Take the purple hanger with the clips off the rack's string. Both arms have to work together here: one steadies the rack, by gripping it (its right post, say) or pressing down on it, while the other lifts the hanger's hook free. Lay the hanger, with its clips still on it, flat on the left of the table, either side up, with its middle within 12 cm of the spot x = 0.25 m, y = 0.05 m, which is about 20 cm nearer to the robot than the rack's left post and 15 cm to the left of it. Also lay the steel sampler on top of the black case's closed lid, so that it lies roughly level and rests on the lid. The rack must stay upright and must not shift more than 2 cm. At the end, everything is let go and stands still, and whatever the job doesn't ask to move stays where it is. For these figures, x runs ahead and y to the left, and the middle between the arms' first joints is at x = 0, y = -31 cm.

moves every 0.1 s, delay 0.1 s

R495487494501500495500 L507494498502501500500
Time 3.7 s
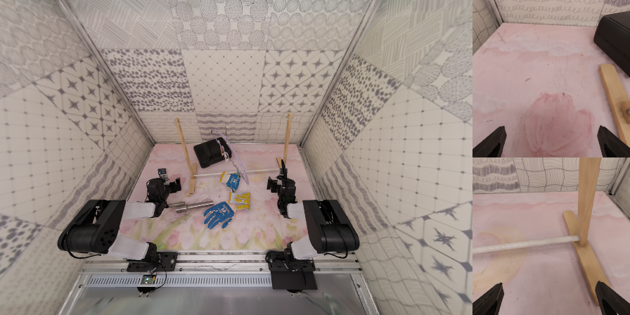C551 R566680362505543590600500495091 L407683360485547587599503515091

R490474489503499491500 L514487496504501501500
R487462484504499486500 L519481494506502501500
R492471487503500489500 L514482496506501500500
R495478485501502487500 L511481496507499500500
R495481483499503485500 L511482496507499500500
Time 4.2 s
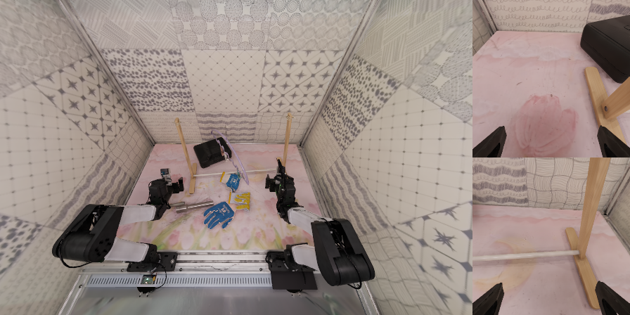C551 R562668359506535593599490497091 L413679358488543589599503512091

R491472480500502483500 L517478494508500501500
R496477485501502487500 L511479497507499500500
R498476486501503486500 L511477498508498500500
R496473487500503485500 L512478498508498500500
R491461484503502483500 L517477497509499501500
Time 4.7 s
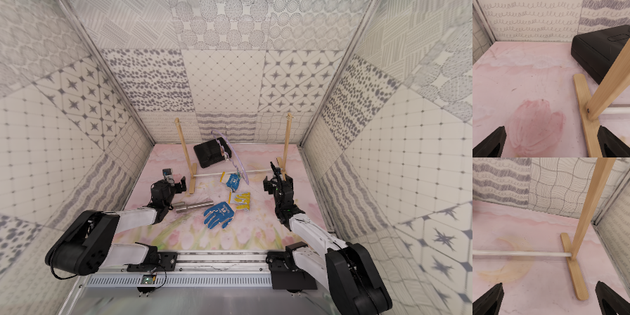C551 R557660352510533594596474499091 L420674357490537592600504509091

R491451484505502483500 L517475499511499501489
R493452483505503482500 L516473501512498501489
R494457483503504481500 L516471503513498501494
R493458482503504481500 L517470506514498501486
R493457482503504481500 L517469509515498501486
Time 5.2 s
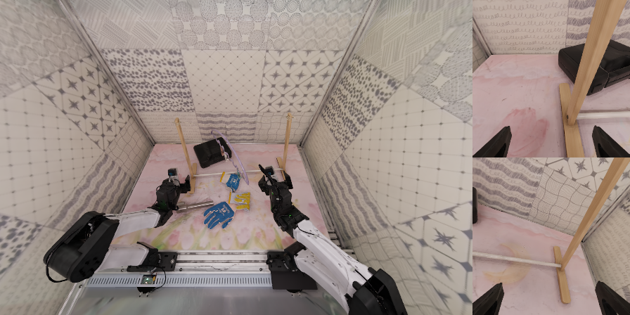C551 R549643346512524596590456499091 L429667356492528596600505507074

R494456482504504481500 L517469512516498501493
R491456482505504481500 L518466515517498501485
R487458483505504481500 L520462516518498501485
R485459484505504482500 L520462515518498501492
R482461487505504483500 L512468511515497500500
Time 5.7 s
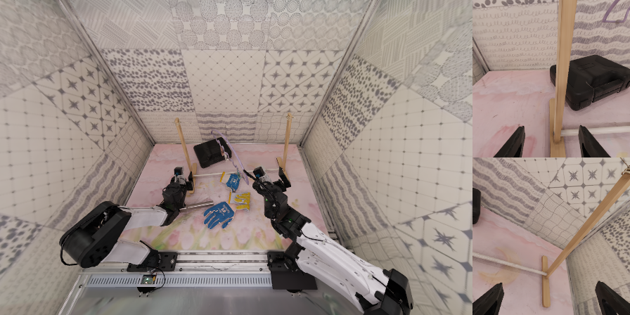C551 R540629339513515598578437499091 L437662360493514599600508506053

R479464489505504483500 L505475507511497500500
R476466490505504483500 L500481504508497499500
R472466491505503485500 L500484504506498499500
R470465492506502487500 L501487504505499499500
R469466493506502489500 L502489504504499499500
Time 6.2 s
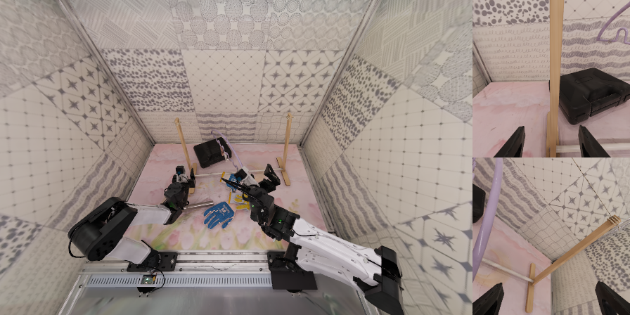C551 R526620335513508599560420499091 L438658361491508599599507509053

R467471498506502489494 L502491503503500499500
R465474502506502488494 L502495502
R465477505506502489500
R469484512506502489483
R473490519507502490483
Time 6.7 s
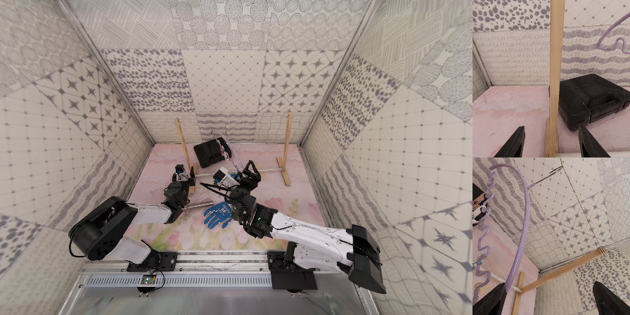C551 R511617337512502599542409496078 L438655362490505599599506509053

R476495522506503491491
R484492517506502495500
R489489516506501498481
R492488514506501500481
R490491515505501500490
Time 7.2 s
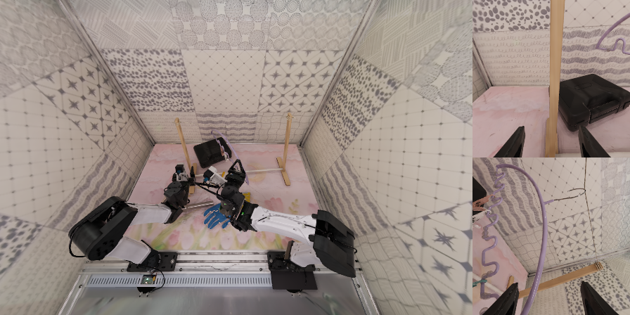C551 R504620344515497599529405492051 L438655362490505599599506509053

R489495514504500499500
R491494512504499500500
R493492510504499501500
R493491509504499501500
R492492509503499501500
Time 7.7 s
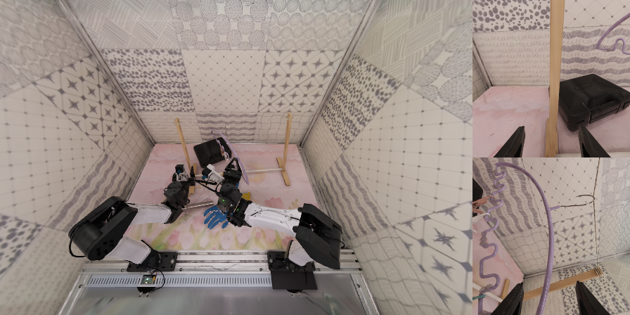C551 R501623348515494599524403491051 L438655362490505599599506509052

R492493509503500501500
R493494509503500501500
R494493506503499501500
R496492504503499502500
R497490502503499503500
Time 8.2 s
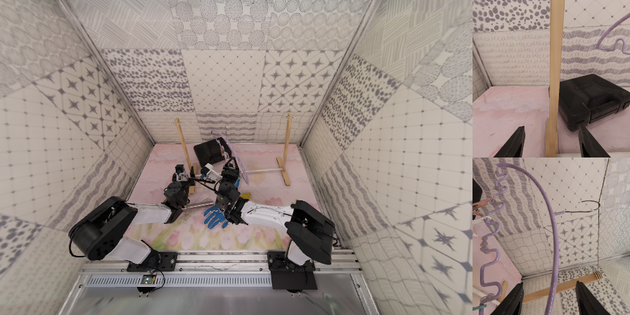C551 R500624350516493599521403490051 L438655362490505599599506509052

R497491502502499503500
R497492502502499502500
R497492503
R497493502
R498496502
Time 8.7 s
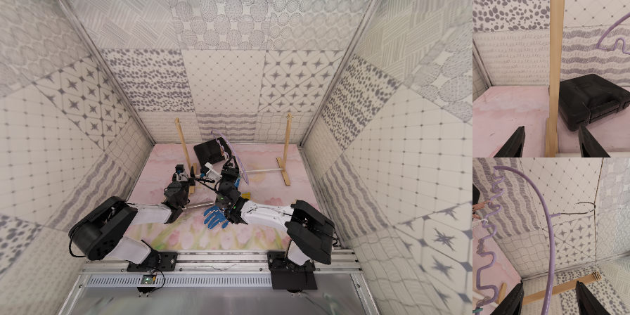C551 R499622350515492599523403489051 L438655362490505599599506509052

hold
hold
hold
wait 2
R501499515499500500500 L500500508
R501498527498500499500 L500501515500500501500
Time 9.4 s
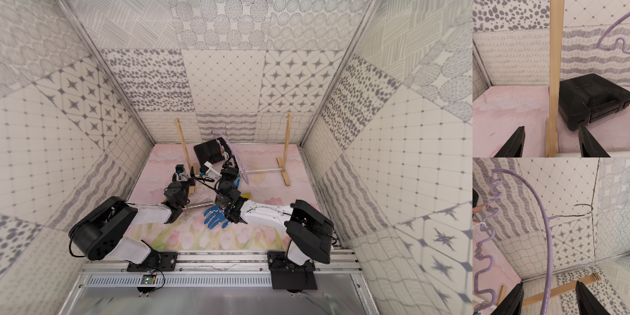C551 R499621351515491599523404488051 L438655362490505599599506509052

R500499529497500498500 L500501516
R499503526497498498500 L498501516
R497507521497497498500 L497501514
R496507519497497498500 L497501514
R497506517497498499500 L498501512
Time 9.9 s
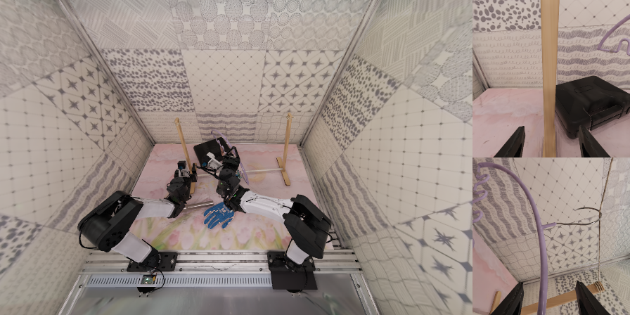C551 R500620362516492598522403489051 L439656369490505599599506510052

R498505512 L498501509
R498504509 L498501508
R499505508 L497501509
R500505509 L497502510
R500504507 L497501508
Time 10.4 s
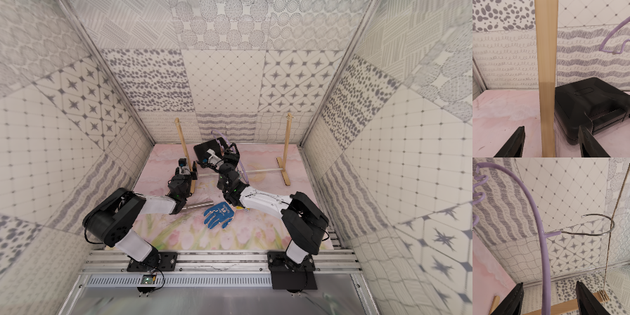C551 R500620367515493599522403490051 L439656372490505599599506510052

R499504506 L497502507
R499503506 L497501507
R499504505 L497501506
R500504504 L498501505
R500504502499500500460 L498501503500500501460
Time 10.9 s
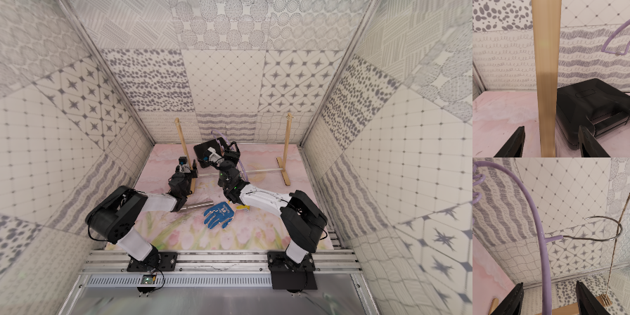C551 R501620369515493599521403490051 L439656374490505599599506509052

R499504501499500501460 L497502503500500501460
R500503501499500501468 L497502502500500501467
R500503500499500501489 L499501501500501501487
R500503500500500501492 L500500501500501501490
R500502500500500500492 L500501501500501500490
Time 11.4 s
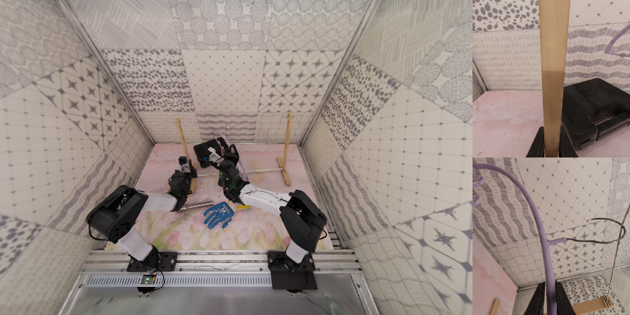C551 R500620369514494599522403491009 L438656374489505599599507510011

R500502500500500500492 L500501501500501500490
hold
R501502500
hold
hold
hold
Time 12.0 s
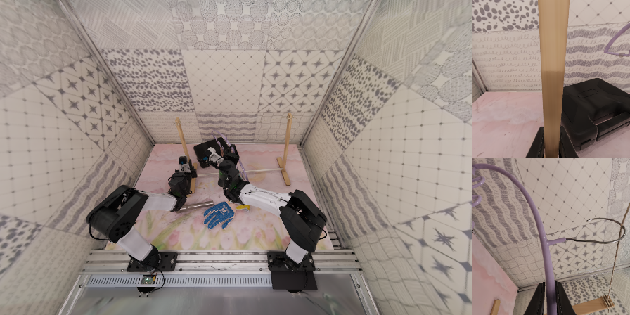C551 R500620369514494599522403491009 L438656375490505599599507510011

hold
hold
hold
hold
hold
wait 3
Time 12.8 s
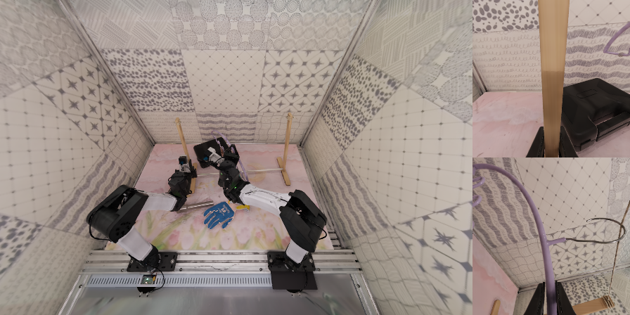C551 R500620369514493599523403490009 L438656375490505599599507510011

R503490499
R505479497
R508468494499499499492
R512458490499498499492
R518459479501492501492
R522463468502486504492
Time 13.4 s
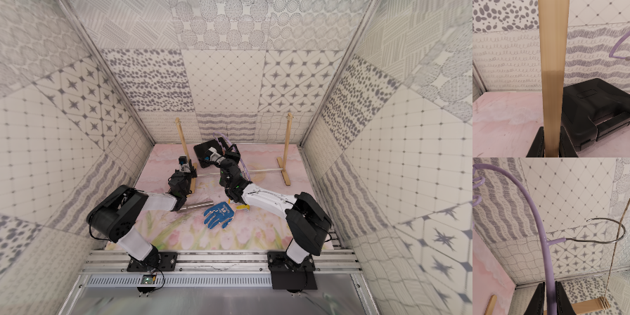C551 R503616368513497599518402494009 L438656375490505599599507510011

R520472465502484505492
R522489469497484506492
R523502473492486508492 L497501499
R519508478490487507492 L496500499
R522514482487490508492 L496500499
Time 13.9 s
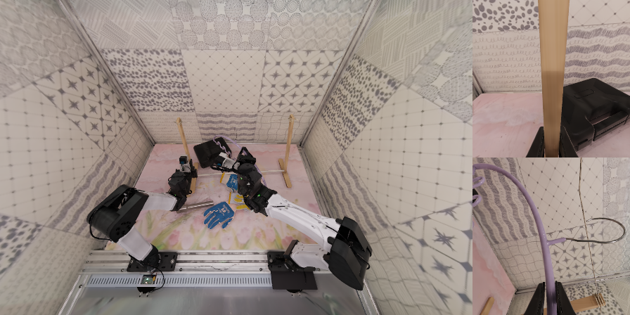C551 R515613356498502600523403502009 L439656375493505600599507507011

R523519484484491510492 L497501499
R519519486485492509492 L497500499
R520522485483492510492 L497500499499498500540
R520525483481492511492 L497500499499499500540
R514519485485493509492 L498499499500499500530
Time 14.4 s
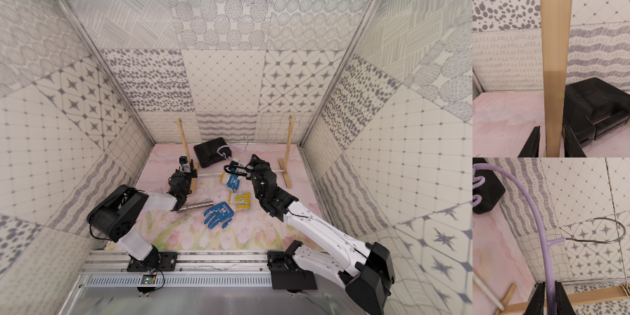C551 R525622353490521597530408523009 L438657375491506599599508509050

R512520483484493510492 L502496488500504501500
R509523482482491512492 L504494476499509503500
R506527480480490514492 L504495463497514505500
R505527480479490515492 L506493459496519506500
R493527479479488516492 L505499461494523508500
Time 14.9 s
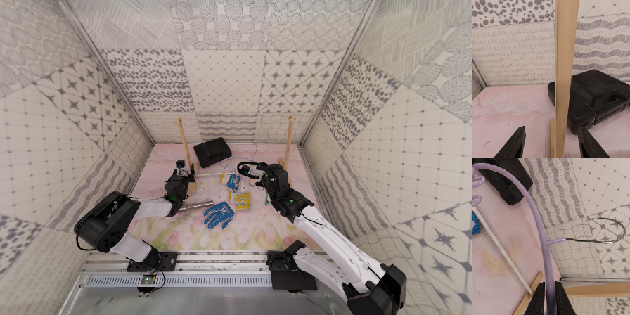C551 R533633348483541589538419545009 L437656365497510600599510502052

R486527478479487517492 L503508464492525510500
R481526478479487518492 L502517466490526512500
R478525479479487518492 L505521465489528513500
R477524480479488519492 L507522464489530513500
R477525480479488519492 L508522462489531512500
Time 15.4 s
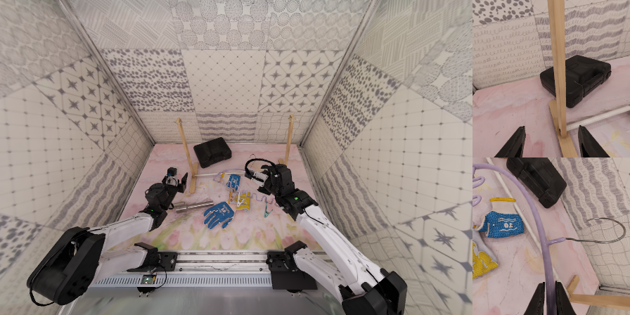C551 R530645343465559573544442568009 L431658353518519596596518478052

R477525479479488519492 L509524462489532512500
R477523479480488519492 L511527461488532512500
R476521479480487519492 L513529461488533511500
R476520479480487519492 L514529461487533510500
R480510483486490515492 L514526462488533510505
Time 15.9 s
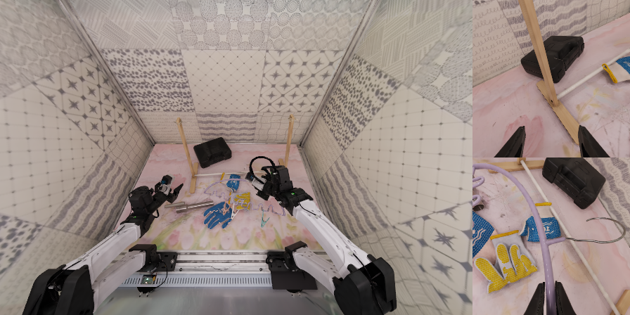C551 R525658338447567552545471584009 L428665342540536584583524450052

R484501487492493511492 L514520464490533509505
R488493491497495508492 L514513468493533508505
R491491493498496506492 L513513469493533507500
R492491495499496505492 L514516470492533507505
R493492495499497504492 L513516469493532506500
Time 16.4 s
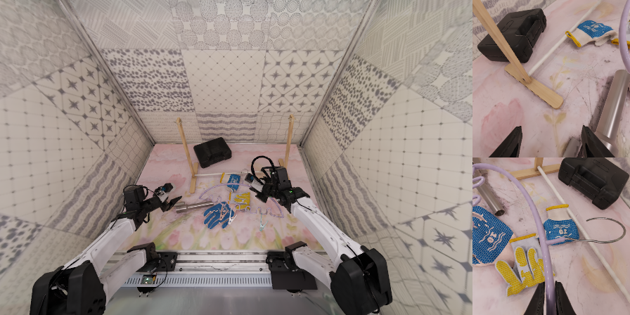C551 R523660335441567544543480588009 L428674332557554562562522424060

R495492496500498503492 L513508475497525503500
R497493498 L511506477497523502500
R498494499 L510504479498521501500
R499494500 L508504482497520501500
R499494501 L508500486499515499500
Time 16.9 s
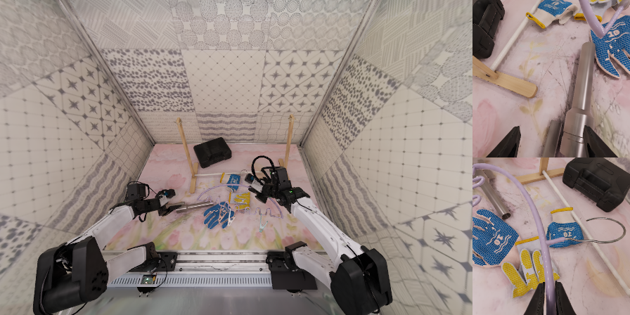C551 R522659334438566542542483589009 L429680326565564542540519410062

R500495502 L509499487499513498507
R500496502 L508498488499512498506
R500497501 L507499489499512498500
L506499490499512498500
L505500489498511499500
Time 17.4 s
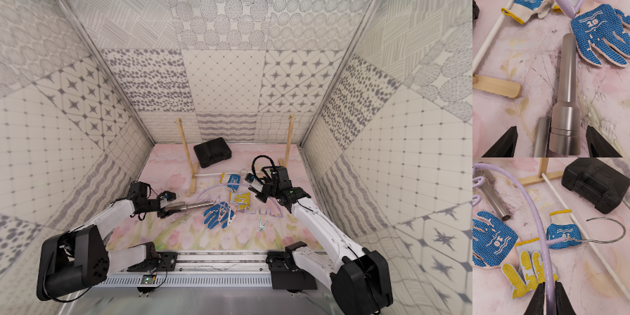C551 R522658335438566543542482589009 L430682322567567532528517405068

L505499491498509499500
L504498493499507498500
L504497494500505498500
L504496496500504497500
L504495497500503497500
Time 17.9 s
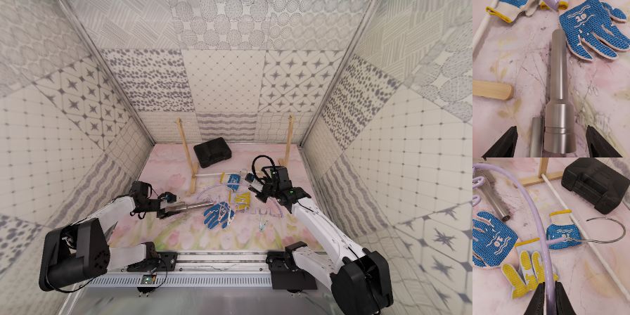C551 R522658335438565543542482589009 L430683321568568527522516404068

L504495497500502497500
L504495498500502497500
L504495498500502497500
L504495499500501497500
L504496500500501497500
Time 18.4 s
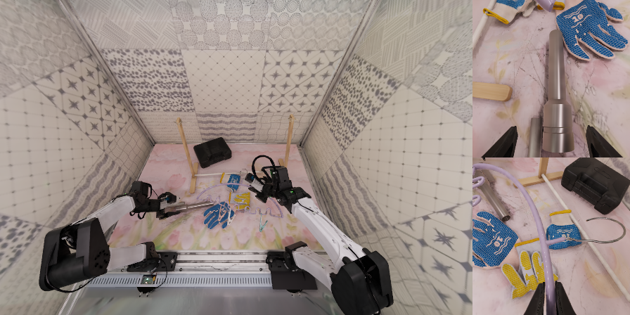C551 R522658335438565543542482589009 L430683320569568525520516403068

L503497500
L502498500
hold
hold
hold
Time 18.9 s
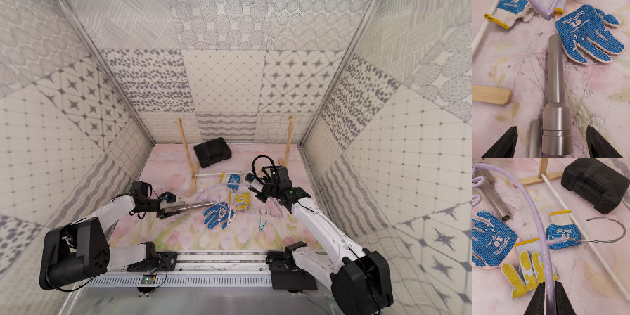C551 R522658335438566543543481589009 L431682320570566525520515403068

hold
hold
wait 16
L500512501500499500500
L500523501500498500500
L500533500
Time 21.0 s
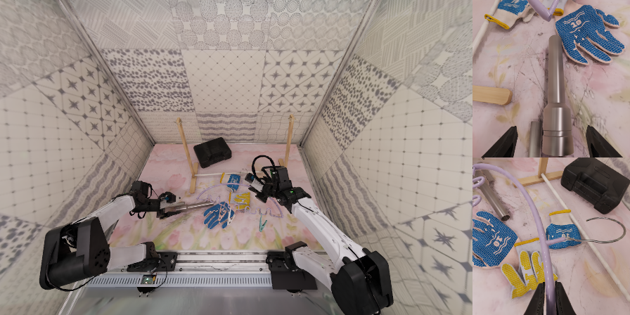C551 R522658335438566543543481589009 L431684321570566526520516403068

L501536499
L500529501
L499522503
L499515503
L500513501
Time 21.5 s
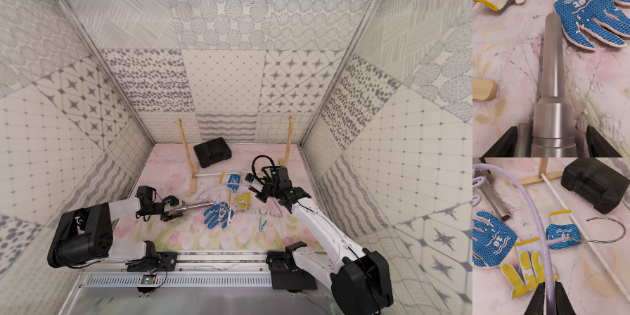C551 R522658335438566543543481589009 L431694321570566526521515403068

L501510498
L501508496
L501506496498498499460
L501505495498498499460
L502505494498498499460
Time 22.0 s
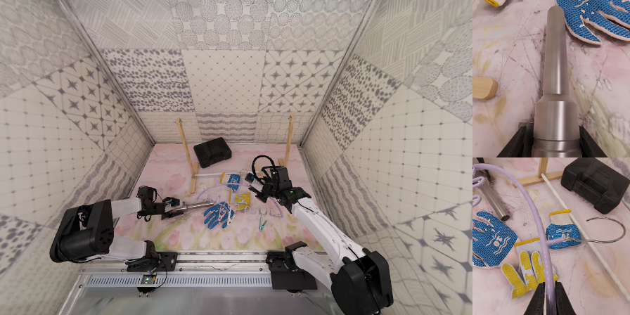C551 R522658335438566543543481589009 L431696322570566527521517404040

L502505494498499499461
L501505495497499500461
L501505495497499500461
L501491494497499500490
L500477495497499500490
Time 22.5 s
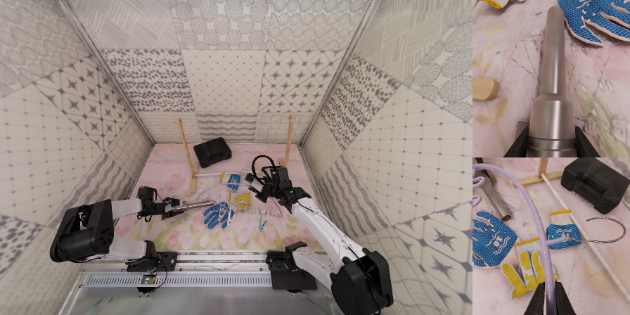C551 R522658335438566543543481589009 L431696322570565528522518404040

L500464495497499501490
L501453499
L502459505502500498490
L503470506502501496490
L504482503501501495490
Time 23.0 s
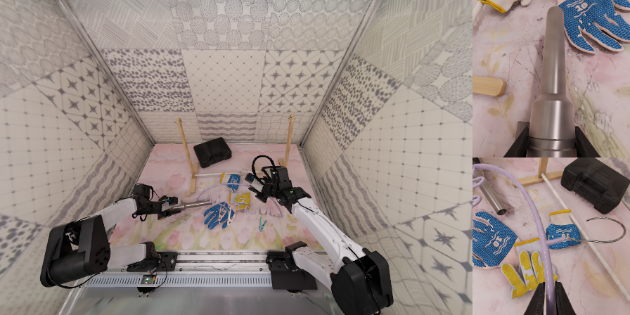C551 R522658335438566543543481589009 L430687320567570526523514404040

L504485504502501496490
L503484508505501496490
L503484509505501496490
L503485509506501497490
L504487508505502497490
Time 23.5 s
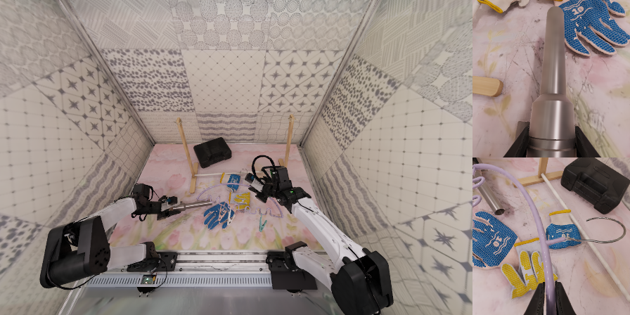C551 R522658335438566543543481589009 L430686320567570525523512403040

L504490504504501496490
L503493502503501497490
L503496501502501498490
L502498500
hold
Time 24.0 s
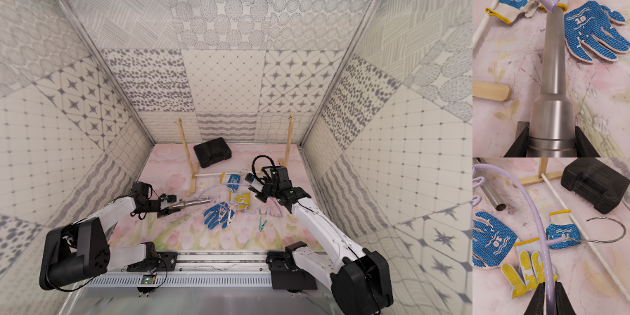C551 R522658335438566543543481589009 L431683321570567527523515404040

hold
hold
hold
L486497506500496500490
L472494512501492500490
L461491517501489500490
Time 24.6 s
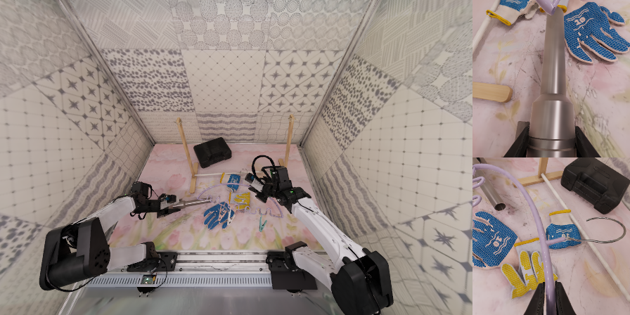C551 R522658335438566543543481589009 L428682322569566529525515404040

L470495513500492499490
L473497510498494498490
L472497508497493497490
L466495511497491497490
L473496509498492498490
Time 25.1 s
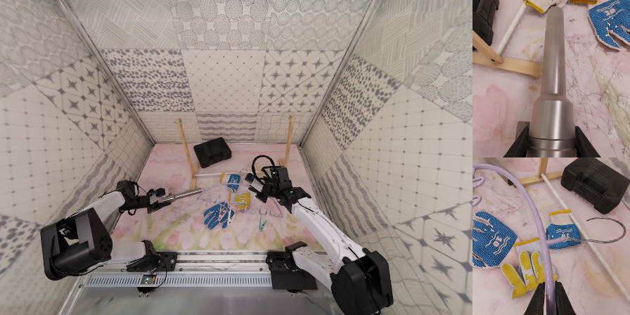C551 R522658335438566543543481589009 L413679329564566540538518409040

L474496509498493498490
L473496509497492497490
L466495513497490496490
L472497510498491497490
L476497514498492497490
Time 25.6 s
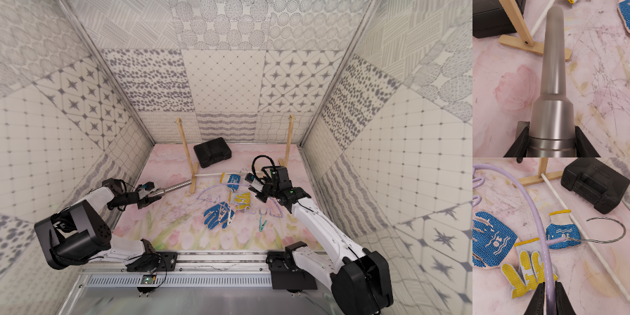C551 R522658335438566543543481589009 L399675335558565549549521415040

L479497519497492496490
L473494527497490496490
L479496521498492496490
L484497526498493496490
L490498532498493496490
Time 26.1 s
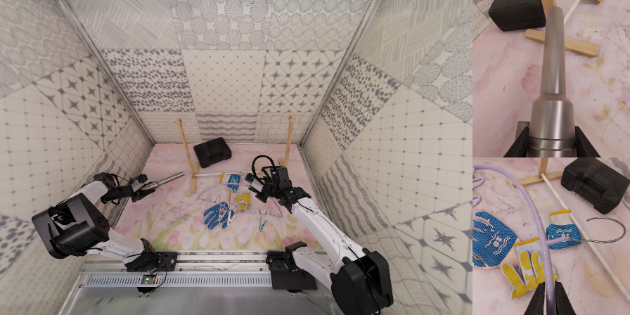C551 R522658335438566543543481589009 L391672343555564554555521419040

L491497541498494496490
L494498533499495497490
L501499534499497498490
L507501536499498498490
L512501544
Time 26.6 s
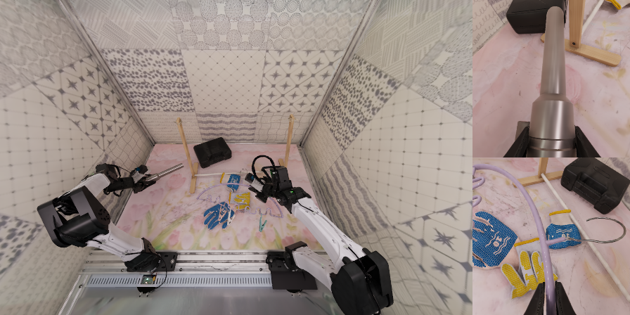C551 R522658335438566543543481589009 L391670355556563554557518420040

L507502535
L506502535500498500490
L508502537500499501490
L511502545501500502490
L509503537
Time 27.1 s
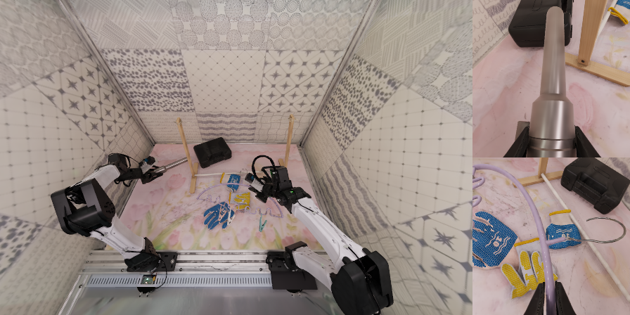C551 R522658335438566543543481589009 L398669368560561552554517418040

L509503536501499503490
L507503538500499503490
L509503546501499504490
L506504537501499504490
L510506534500499504490
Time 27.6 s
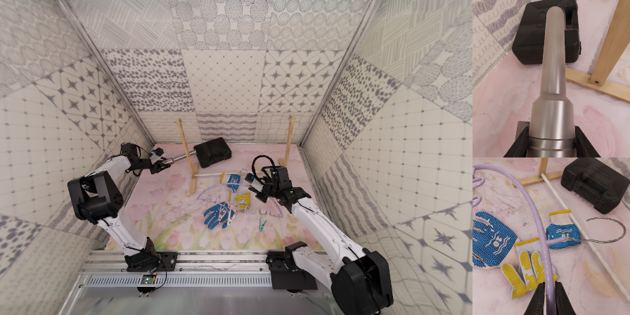C551 R522658335438566543543481589009 L406667381563560550550518415040

L512506536500499504490
L515505543501499505490
L511506534501498505490
L514506531500498504490
L515506532500497504490
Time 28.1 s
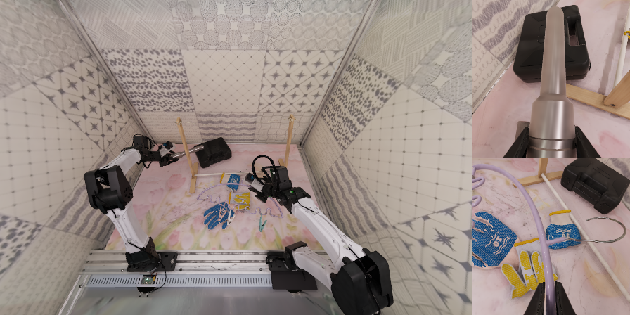C551 R522658335438566543543481589009 L415667391566559546545518412040

L520505540501498505490
L514506532501497505490
L519507530501498505490
L520507529501497504490
L524506535502497505490
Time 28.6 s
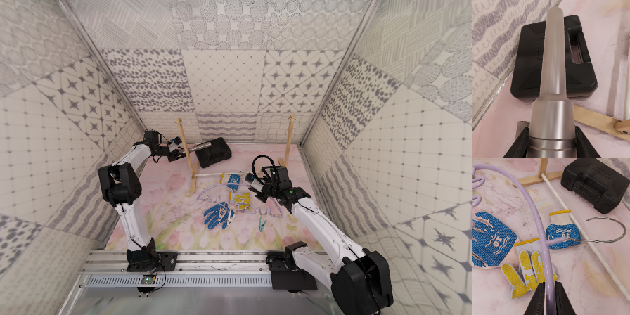C551 R522658335438566543543481589009 L425667400568560543541518411040

L517506529502496505490
L520506529502497505490
L522506529502496505490
L526505535503496505490
L519506529503496505490
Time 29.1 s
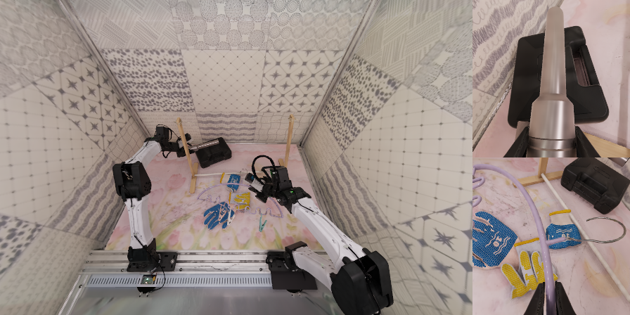C551 R522658335438566543543481589009 L437667408569560541538519409040

L518511526503496504490
L512515524502495504490
L510516526503495504490
L507515527504494505490
L503515522504495505490
